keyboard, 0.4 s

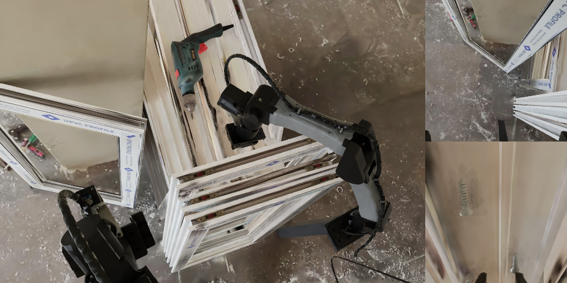R 282 981 289, 0 98 -20, 97 5 26, 22. L -52 691 31, -22 86 45, 90 -1 44, 93. Camera 1612, 20 94 28, 98 -21 0

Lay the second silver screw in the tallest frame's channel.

R> s1
